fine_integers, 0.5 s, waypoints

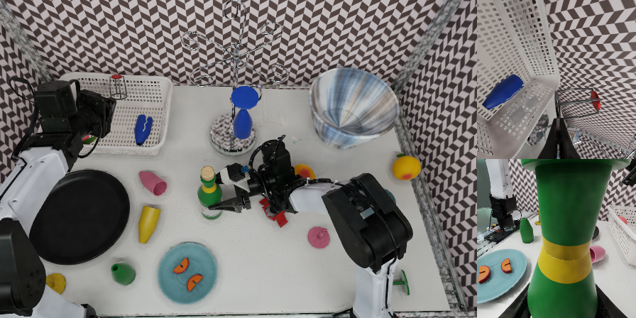R 306 41 104, -20 97 -14, 98 20 4, 60. L 511 290 206, 85 -23 -47, 43 -22 88, 3. Camera -12 4 851, 49 -4 -87, -2 -100 3
30632,4094,10354,-11265,-14416,-10305,6040,51140,28984,20603,17917,12413,8411,283

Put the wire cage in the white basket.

30654,4095,10348,-11284,-14406,-10304,2048,55901,32827,14148,19000,14905,8920,0
